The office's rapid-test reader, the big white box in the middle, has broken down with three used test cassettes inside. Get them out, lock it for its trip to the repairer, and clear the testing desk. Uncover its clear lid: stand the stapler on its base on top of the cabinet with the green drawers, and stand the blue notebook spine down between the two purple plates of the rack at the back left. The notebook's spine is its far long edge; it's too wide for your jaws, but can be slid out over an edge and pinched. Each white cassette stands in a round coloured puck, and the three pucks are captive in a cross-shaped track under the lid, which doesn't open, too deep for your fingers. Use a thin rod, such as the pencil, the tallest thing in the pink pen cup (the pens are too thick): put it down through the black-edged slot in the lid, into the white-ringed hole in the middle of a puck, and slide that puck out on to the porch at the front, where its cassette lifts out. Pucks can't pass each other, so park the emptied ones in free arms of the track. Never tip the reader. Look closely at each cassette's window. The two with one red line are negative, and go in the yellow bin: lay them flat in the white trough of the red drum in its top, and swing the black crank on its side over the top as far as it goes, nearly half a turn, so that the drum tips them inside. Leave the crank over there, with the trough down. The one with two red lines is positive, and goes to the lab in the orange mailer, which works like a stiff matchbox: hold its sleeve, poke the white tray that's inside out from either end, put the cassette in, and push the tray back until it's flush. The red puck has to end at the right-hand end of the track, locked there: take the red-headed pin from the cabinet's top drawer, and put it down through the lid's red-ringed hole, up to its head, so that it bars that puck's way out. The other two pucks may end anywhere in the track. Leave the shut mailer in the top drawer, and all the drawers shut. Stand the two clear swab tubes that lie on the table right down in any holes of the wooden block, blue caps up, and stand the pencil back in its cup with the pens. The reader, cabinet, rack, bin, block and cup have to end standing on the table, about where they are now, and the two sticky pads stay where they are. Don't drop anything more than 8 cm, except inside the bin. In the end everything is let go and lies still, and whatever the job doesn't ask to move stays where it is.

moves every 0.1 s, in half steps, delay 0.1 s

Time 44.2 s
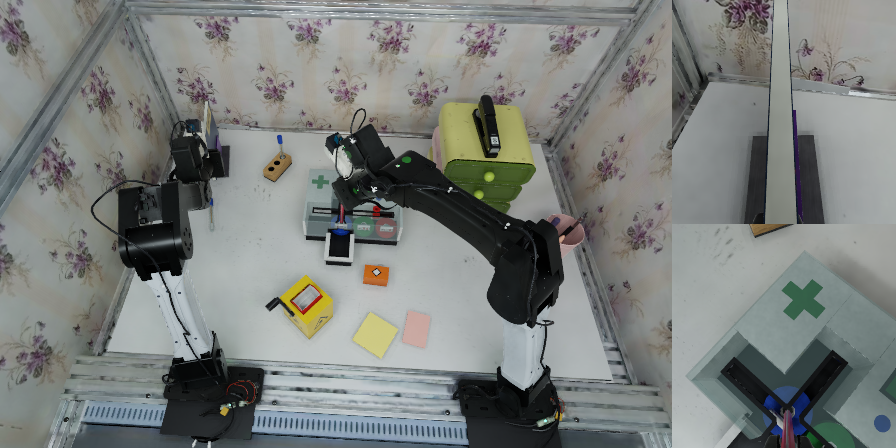C557 R500680389462579549579500561006 L412699437490540591599499511009

L501520496
L502514498
L502504500
hold
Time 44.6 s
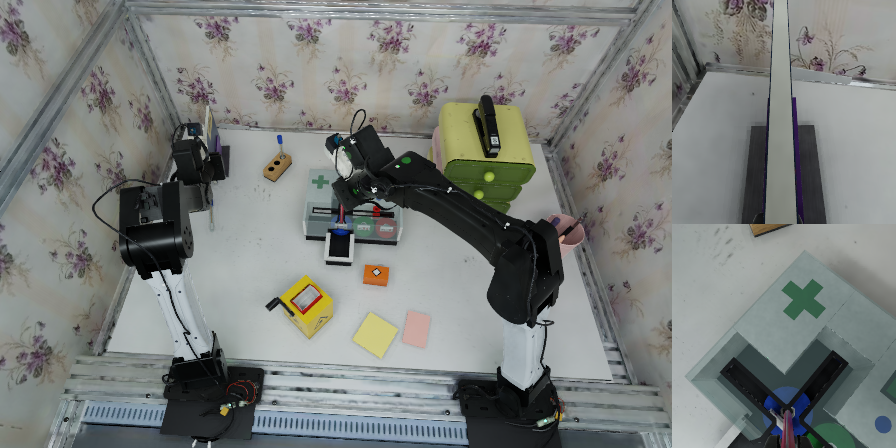C557 R500680389462578549579500561006 L412702436490542590599499511009

L502496502
L502496502
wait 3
L500498500500500500540
L500496500500500500540
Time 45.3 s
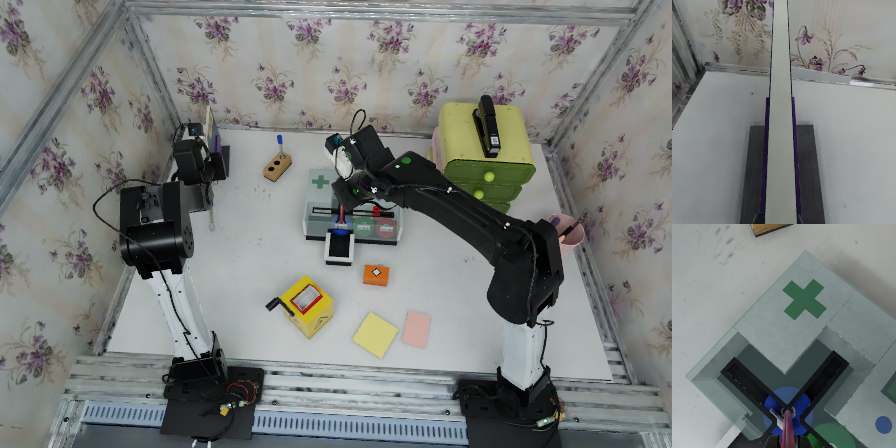C557 R500680389462578549579500561006 L413702437490542590599499511014

L500500500498500500540
L502506498496500499513
L501508496496500499507
L501506496
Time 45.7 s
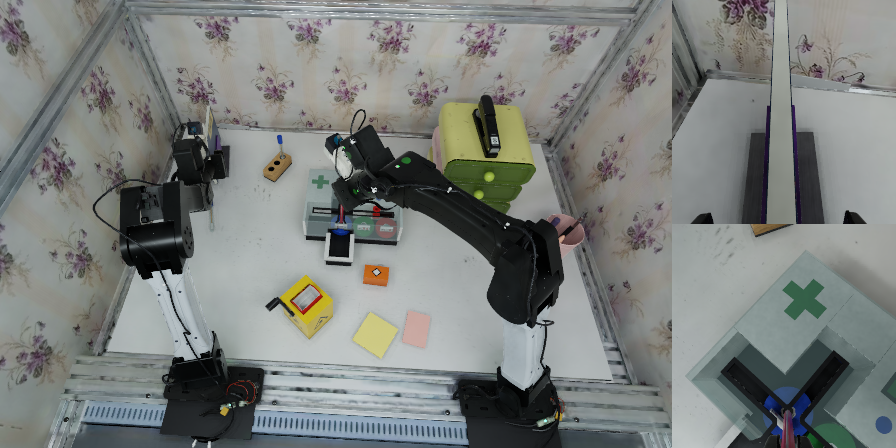C557 R500680389462578549579500561006 L413701437490540591599499511059

L501508496
L502506498
R498508502500502498495 L501496475
R495516503 L501482455
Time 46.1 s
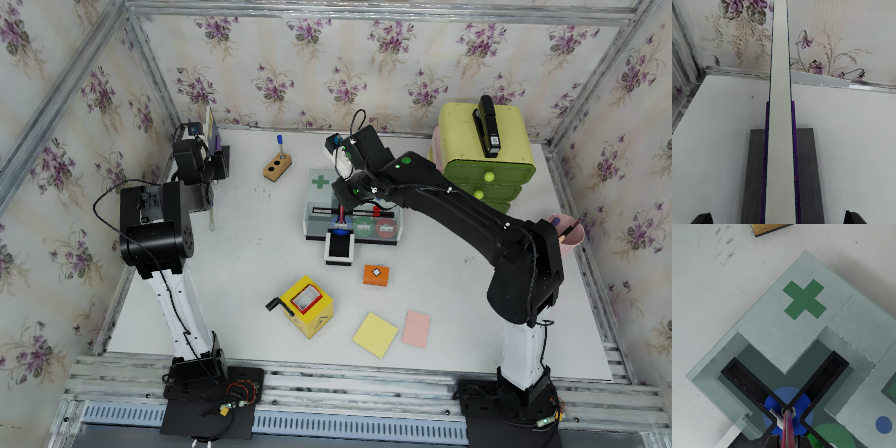C557 R500680389462578549579500561006 L413702437490541591599499511059

R495526505497502496495 L503472434
R491536508495500495495 L503458426
R493534506495502495495 L512458430500502502500
R492526502 L523468432498508502500
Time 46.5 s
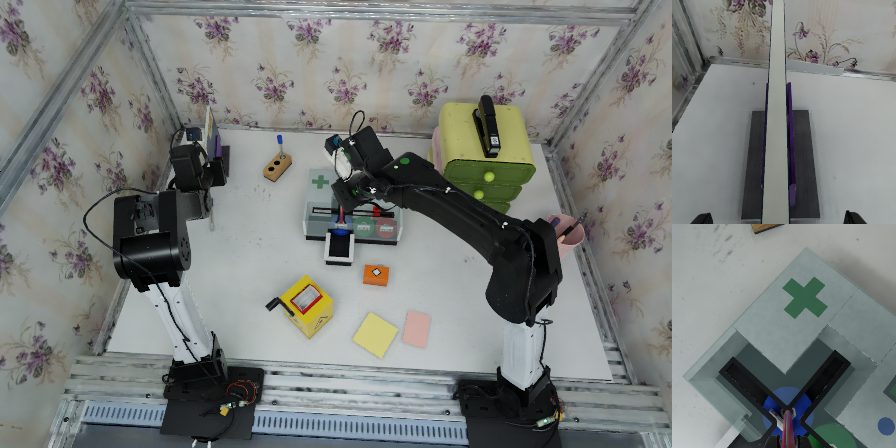C557 R499682390463579548579500561006 L414698428490542590599499511059

R492508481500504500495 L527478433495510503500
R492500463 L529486431493512506500
R495496446 L539492439491520508500
R499494433 L548500445489526508500
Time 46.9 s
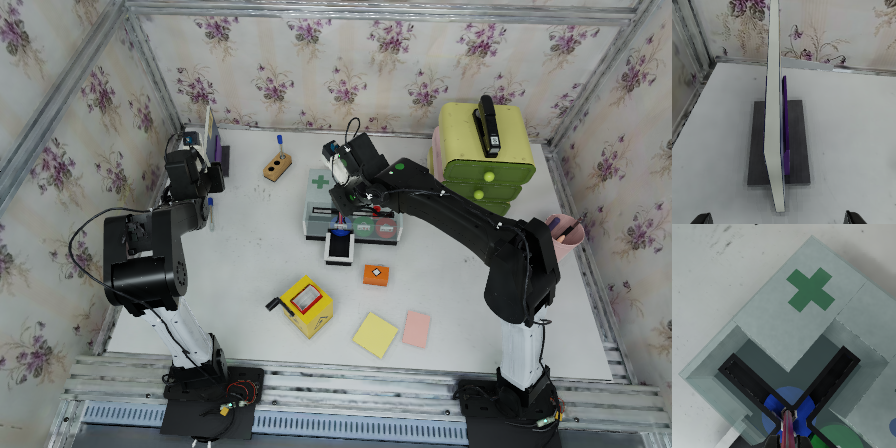C557 R499684388464579549579499561006 L417693419491542590600501510059

R498494427 L554506452487528509500
R499492427496504503495 L558510452488530511500
R501494443 L558512452486532511500
R501496457 L556510452486532511500
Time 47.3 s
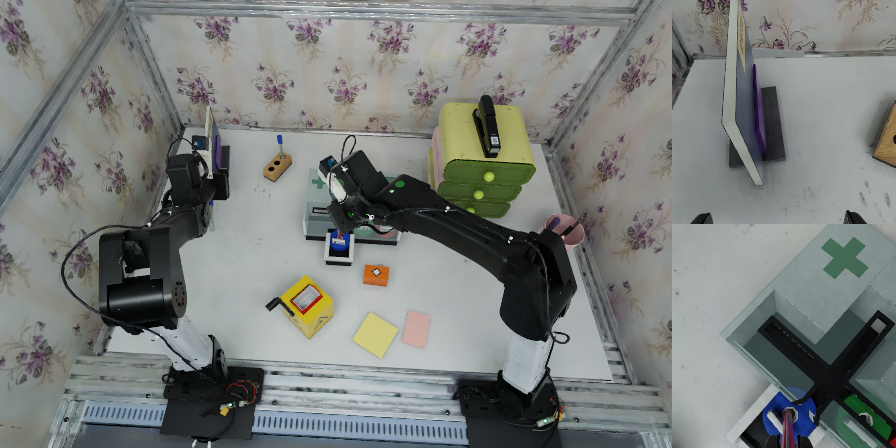C557 R497684377463580548578499563006 L423691412499546589600505499059

R503496475498504502495 L556508452488532511500
R502496481 L558512452488530511500
R504498489 L557514450486532509500
R505500493498504498495 L555514450486530509500
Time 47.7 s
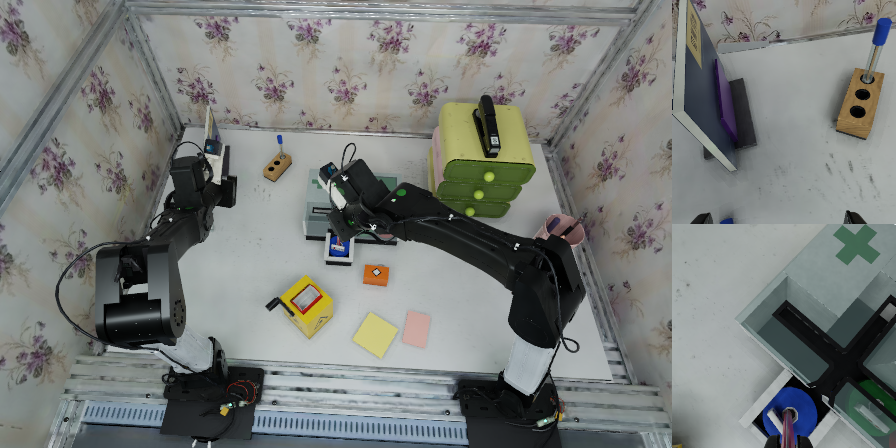C557 R497684374462579548578499562006 L431690407508550586598510485059

R509484492498504500495 L553514450486530509500
R511470492501504504495 L555514448486532511500
R516442491503504505495 L551516451486530509500
R522414489506504507495 L544518454487526509500
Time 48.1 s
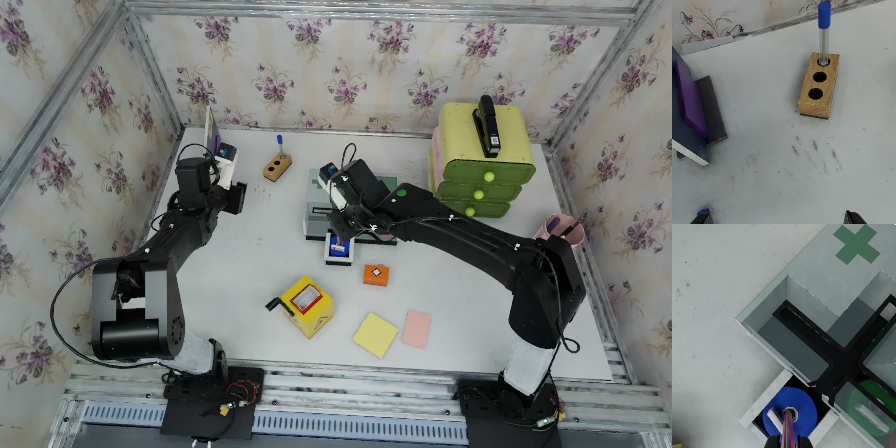C557 R498684373463579548578499562006 L438689402516554583595513473059

R526390489508504511495 L540518457487524507500
R519404492508504511495 L530516467491518504500
R543426489506502507495 L528514468491518504500
R569454488503504504495 L530510467493518504500
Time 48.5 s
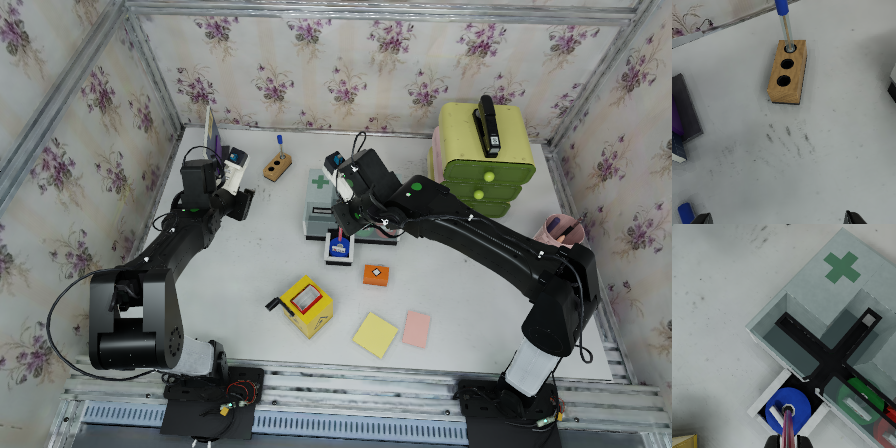C557 R499673372459576551578500562006 L443690398521558578592515464059

R593466485502504500495 L536508464493522506500
R573478485 L529504472495518503500
R566478483 L529506470495518503500
R568484482502496500495 L531506469493518504500
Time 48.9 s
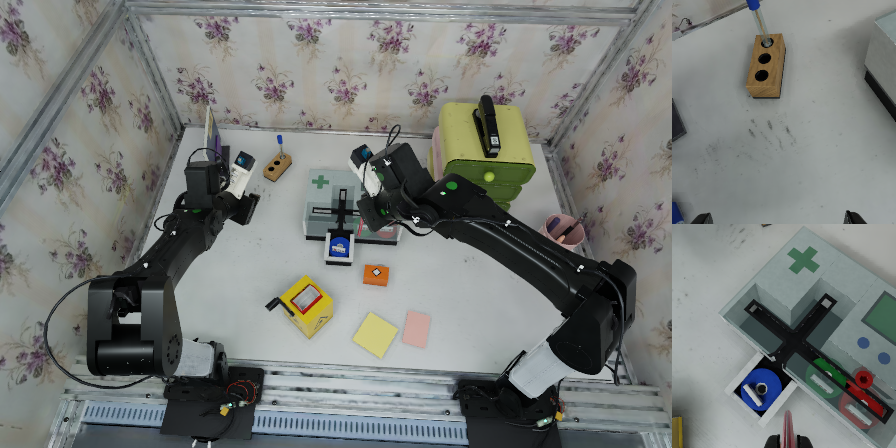C557 R511668371460575553580500560006 L447690394524561575589516458059

R585490477 L536504466493520506500
R568484484 L529502474495518503500
R564478483504498499495 L527500474495518503500
R567482480 L529498474495518503500
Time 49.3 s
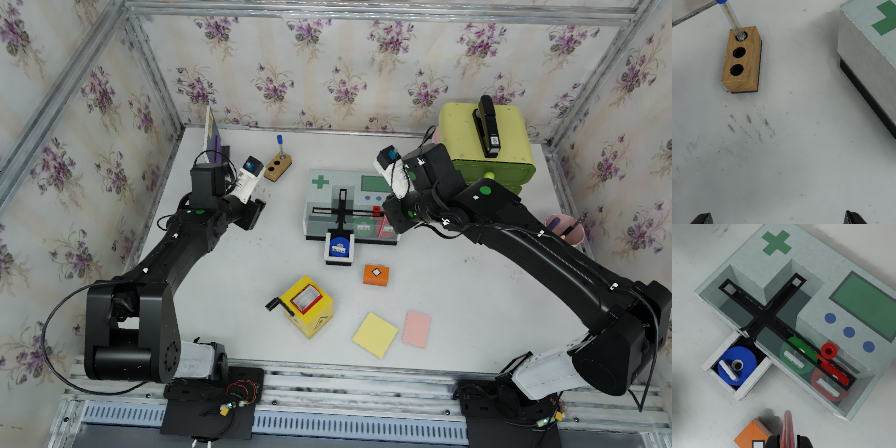C557 R523666369460574554581500559006 L450691391527564571586517452059

R583490475502496498495 L535494472497522505500
R568488482 L531488480498518502500
R563486479 L529488480498518502500
R565490479502494498495 L530490478496518503500
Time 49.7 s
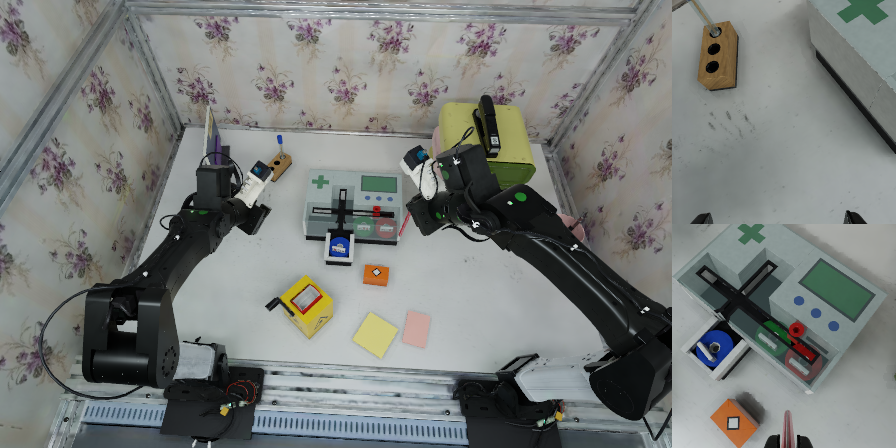C557 R534664368461573556581498559006 L454692388530567568582518446059

R580494474499494496495 L536492474496520503500
R563492477 L528494478498518502500
R558490474500494498495 L529494480498518502500
R562494473500492498495 L528494478496518503500
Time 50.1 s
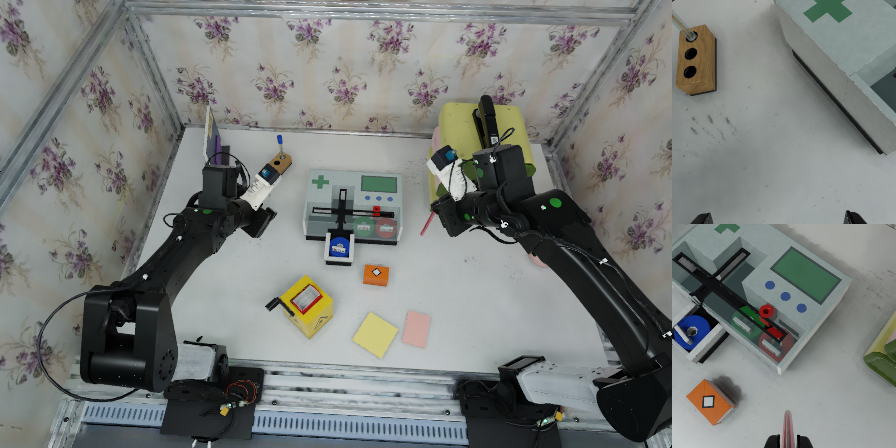C557 R546662366462572557581497558006 L458692385533569564578518440059

R578496472498494498495 L536492474496520503500
R558494474498494498495 L527490480498516500500
R551494471498490498495 L527492480496516503500
R555496469498488498495 L528494478496518503500
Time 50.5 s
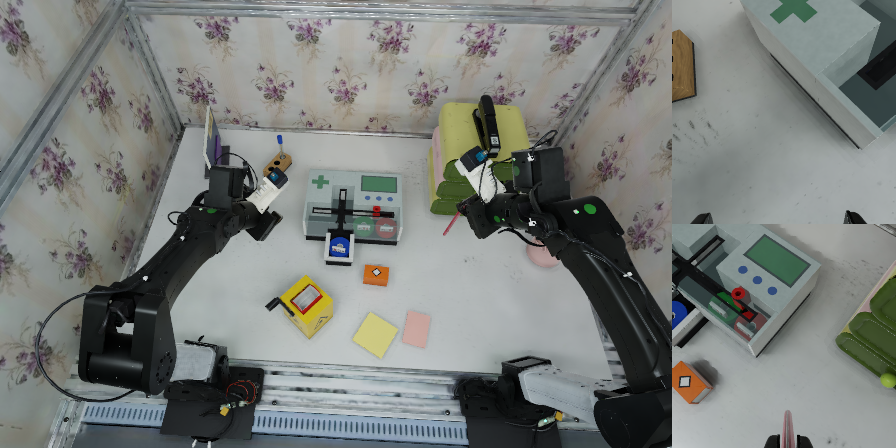C557 R558661365463572559582496557006 L462692383535572560574518435059

R575492468498492500495 L536496476496520503500
R553492471500492500495 L527498480496516503500
R515494474498488500495 L532500477495518503500
R488496480498486502495 L538500474493522506500
